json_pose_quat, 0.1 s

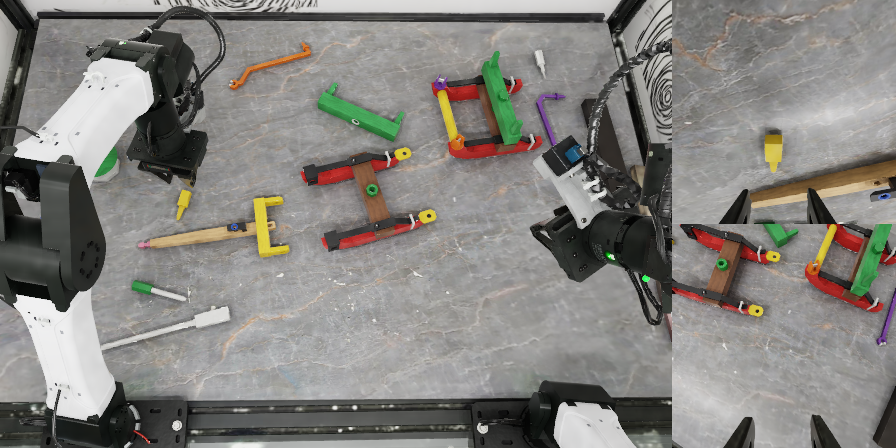R 233 -272 228, 48 27 -83, 54 -84 4, 35. L 376 234 67, -13 1 -99, -22 -98 2, 34. Camera -7 5 853, 36 -2 -93, -1 -100 2
{"right": {"position": [0.233, -0.272, 0.228], "rotation": [0.061, -0.917, -0.276, -0.282], "gripper": 0.035}, "left": {"position": [0.376, 0.234, 0.067], "rotation": [0.003, 0.992, -0.109, -0.063], "gripper": 0.034}}

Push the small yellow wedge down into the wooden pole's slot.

{"right": {"position": [0.236, -0.275, 0.215], "rotation": [0.073, -0.927, -0.259, -0.263], "gripper": 0.036}, "left": {"position": [0.378, 0.237, 0.061], "rotation": [-0.011, 0.990, -0.129, -0.060], "gripper": 0.035}}
